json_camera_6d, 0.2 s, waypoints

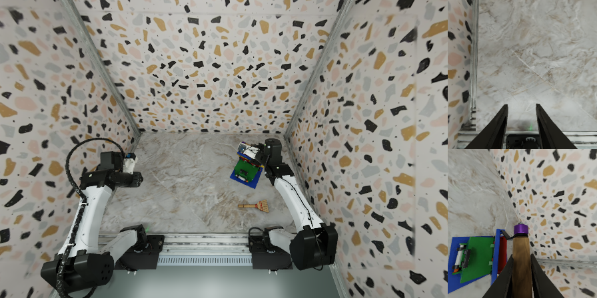R 138 -5 793, -33 -37 87, 41 -88 -23, 24. L -411 145 740, -3 19 98, 100 1 3, 43. Camera 872, 4 -64 -76
{"right": {"position": [0.138, -0.005, 0.793], "rotation": [-0.851, -0.284, -0.441, 0.411, -0.883, -0.225], "gripper": 0.024}, "left": {"position": [-0.411, 0.145, 0.740], "rotation": [0.005, -0.981, 0.192, 1.000, 0.010, 0.027], "gripper": 0.043}}

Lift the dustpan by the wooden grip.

{"right": {"position": [0.141, 0.003, 0.804], "rotation": [-0.860, -0.302, -0.410, 0.408, -0.891, -0.200], "gripper": 0.000}, "left": {"position": [-0.411, 0.145, 0.740], "rotation": [0.005, -0.981, 0.192, 1.000, 0.010, 0.027], "gripper": 0.044}}
